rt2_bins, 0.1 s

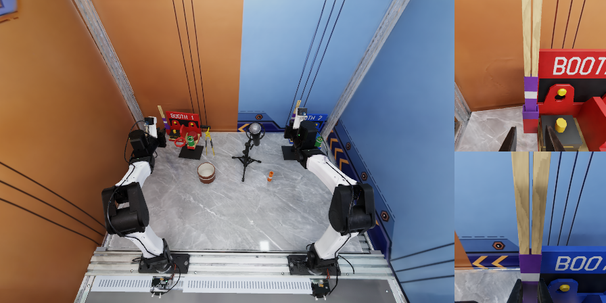R 547 -259 287, 99 -3 -17, -3 -100 1, 14. L 522 370 254, 98 -14 -17, -14 -99 0, 27. Camera -122 41 892, 63 1 -78, 1 -100 -1

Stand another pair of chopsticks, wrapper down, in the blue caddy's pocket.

0 128 128 123 128 128 128 236 128 128 128 128 128 128 183
